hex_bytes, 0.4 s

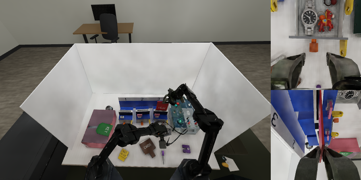R 210 761 586, -57 82 2, -8 -2 -100, 3. L 179 941 394, 10 96 25, 99 -9 -5, 44. Camera 1010, -2 72 69, 100 3 0

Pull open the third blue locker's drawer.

8057FD7F48047ED808FFF7F68047FE8027FD811575
